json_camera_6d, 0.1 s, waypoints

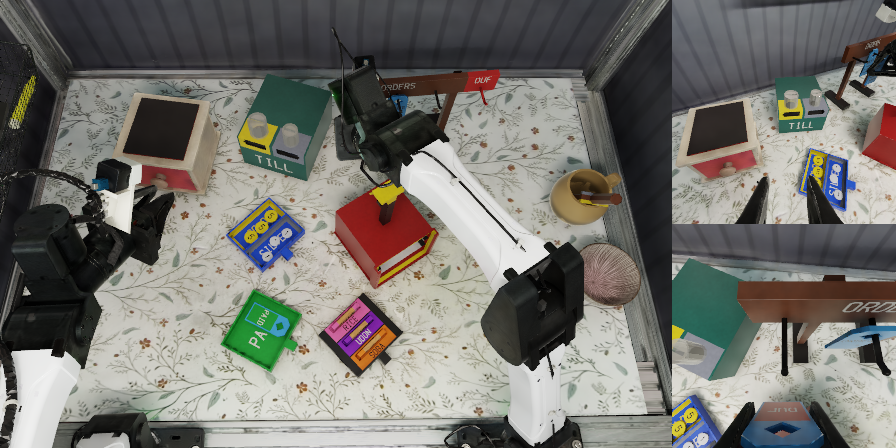R 44 -155 864, -7 -27 96, 99 -10 5, 36. L -256 -38 748, 38 -63 68, 91 37 -16, 24. Camera 928, 1 -40 -92
{"right": {"position": [0.044, -0.155, 0.864], "rotation": [-0.080, -0.958, -0.277, 0.994, -0.097, 0.049], "gripper": 0.036}, "left": {"position": [-0.256, -0.038, 0.748], "rotation": [0.147, -0.679, -0.719, 0.913, 0.372, -0.165], "gripper": 0.024}}

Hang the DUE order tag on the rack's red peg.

{"right": {"position": [0.044, -0.157, 0.862], "rotation": [-0.064, -0.957, -0.283, 0.996, -0.080, 0.047], "gripper": 0.032}, "left": {"position": [-0.257, -0.038, 0.748], "rotation": [0.152, -0.679, -0.719, 0.912, 0.376, -0.163], "gripper": 0.024}}
